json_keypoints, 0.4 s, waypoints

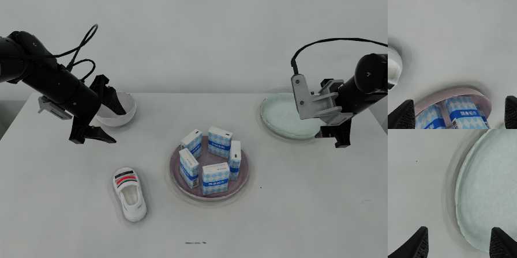R 469 -258 93, 43 3 -90, 90 5 43, 46. L 440 192 121, 21 -45 -87, 92 -20 33, 65. Camera 15 26 527, 71 0 -70, 0 -100 0
{"right": {"points": [418.2, -261.6, 201.8, 439.3, -260.1, 79.2, 499.0, -256.7, 107.3]}, "left": {"points": [415.1, 245.8, 225.4, 479.7, 183.4, 135.1, 400.9, 200.5, 107.3]}}

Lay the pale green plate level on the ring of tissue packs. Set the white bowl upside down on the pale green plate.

{"right": {"points": [418.1, -261.6, 201.6, 439.4, -260.1, 79.1, 498.7, -256.8, 107.0]}, "left": {"points": [435.1, 263.5, 215.0, 517.5, 207.6, 138.3, 448.8, 189.1, 114.7]}}
